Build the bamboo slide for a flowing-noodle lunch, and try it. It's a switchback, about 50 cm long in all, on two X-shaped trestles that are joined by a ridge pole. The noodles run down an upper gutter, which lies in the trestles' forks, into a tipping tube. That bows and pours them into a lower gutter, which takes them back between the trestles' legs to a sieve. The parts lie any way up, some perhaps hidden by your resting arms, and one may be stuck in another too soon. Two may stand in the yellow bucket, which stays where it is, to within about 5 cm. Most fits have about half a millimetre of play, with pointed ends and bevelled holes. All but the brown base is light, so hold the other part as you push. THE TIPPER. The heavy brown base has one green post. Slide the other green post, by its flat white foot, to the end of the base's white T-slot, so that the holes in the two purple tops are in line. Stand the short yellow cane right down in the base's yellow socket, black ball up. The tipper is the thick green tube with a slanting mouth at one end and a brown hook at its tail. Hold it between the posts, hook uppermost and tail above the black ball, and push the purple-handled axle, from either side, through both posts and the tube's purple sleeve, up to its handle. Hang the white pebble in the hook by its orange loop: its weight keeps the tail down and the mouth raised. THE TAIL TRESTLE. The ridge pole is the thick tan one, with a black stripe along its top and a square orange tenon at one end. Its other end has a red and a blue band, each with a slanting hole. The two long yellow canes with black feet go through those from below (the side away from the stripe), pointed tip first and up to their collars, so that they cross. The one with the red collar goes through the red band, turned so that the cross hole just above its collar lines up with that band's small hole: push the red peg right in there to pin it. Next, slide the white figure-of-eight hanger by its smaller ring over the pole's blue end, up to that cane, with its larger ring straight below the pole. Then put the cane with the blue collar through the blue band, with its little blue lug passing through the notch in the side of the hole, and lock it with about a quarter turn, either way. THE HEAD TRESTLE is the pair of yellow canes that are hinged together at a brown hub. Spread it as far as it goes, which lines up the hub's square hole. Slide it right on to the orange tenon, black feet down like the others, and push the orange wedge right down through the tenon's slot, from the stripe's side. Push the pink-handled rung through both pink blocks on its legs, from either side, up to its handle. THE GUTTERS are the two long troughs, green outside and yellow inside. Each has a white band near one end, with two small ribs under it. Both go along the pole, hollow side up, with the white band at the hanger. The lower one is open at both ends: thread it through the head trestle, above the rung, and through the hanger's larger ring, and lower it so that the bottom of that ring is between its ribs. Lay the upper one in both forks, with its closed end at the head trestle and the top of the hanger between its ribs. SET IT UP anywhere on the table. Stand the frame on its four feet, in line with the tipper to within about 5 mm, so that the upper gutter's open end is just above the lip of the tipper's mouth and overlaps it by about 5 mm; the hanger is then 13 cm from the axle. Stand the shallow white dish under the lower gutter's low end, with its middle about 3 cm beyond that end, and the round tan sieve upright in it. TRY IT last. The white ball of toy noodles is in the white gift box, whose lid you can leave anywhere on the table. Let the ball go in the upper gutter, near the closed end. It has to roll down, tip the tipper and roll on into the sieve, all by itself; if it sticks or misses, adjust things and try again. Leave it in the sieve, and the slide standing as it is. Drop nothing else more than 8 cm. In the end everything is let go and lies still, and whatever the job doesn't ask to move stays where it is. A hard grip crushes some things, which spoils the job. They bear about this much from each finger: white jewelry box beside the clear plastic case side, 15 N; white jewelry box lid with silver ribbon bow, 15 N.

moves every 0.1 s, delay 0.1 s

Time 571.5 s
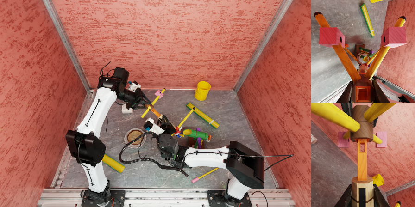C551 R509663363493503600564424507028 L492652371573567511567426510030

L508503497501501500490
L508503498
L508503498
L507503498
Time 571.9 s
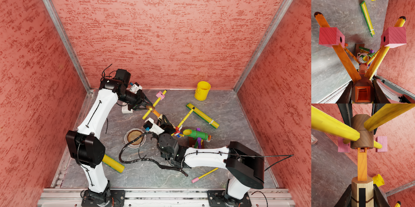C551 R509663363493503600564424507028 L494654370573567510567426510030

L506502499
L506502499
L506502499
L506502499
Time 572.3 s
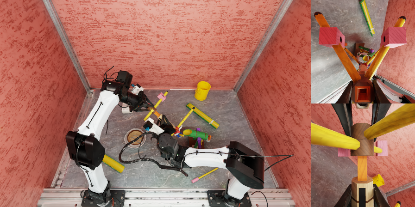C551 R509663363493503600564424507028 L495655369574567509566426509030

L506502499
L507503498
L506502499
L506502498
